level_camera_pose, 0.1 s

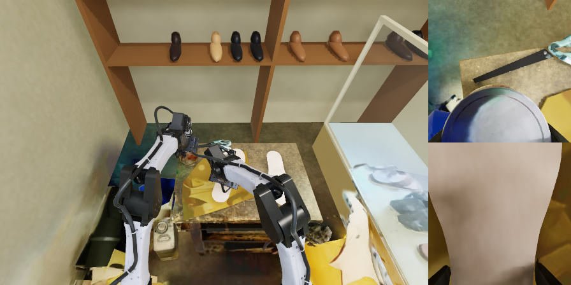R 45 778 477, 10 91 40, 95 3 -32, 74. L -128 720 623, 9 82 56, 99 0 -16, 76. Camera 823, 0 75 66, 100 0 0
R511694369510591540595503468074 L468680406509582556599500484076

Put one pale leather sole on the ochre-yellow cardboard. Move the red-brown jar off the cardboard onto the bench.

R513700368514591539594499467034 L468680406509583556599500484035
